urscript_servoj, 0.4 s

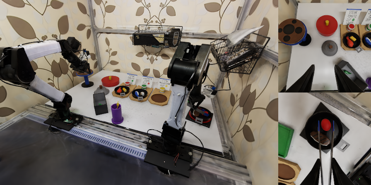R joints -13 86 60 -59 7 51, 258 -390 94, 7 -15 -99, -91 -42 0, 27. L joints 6 56 55 -55 4 6, 256 322 200, 57 -1 -82, -1 -100 0, 52. Camera -390 -300 533, 80 29 -52, 34 -94 0
servoj([-0.2341, 1.4940, 1.0470, -1.0231, 0.1302, 0.8862]) # right
rq_move(179) # right
servoj([0.1087, 0.9708, 0.9653, -0.9570, 0.0780, 0.1128]) # left
rq_move(113) # left

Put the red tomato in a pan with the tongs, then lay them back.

servoj([-0.2342, 1.4087, 1.0675, -1.0467, 0.1277, 0.8862]) # right
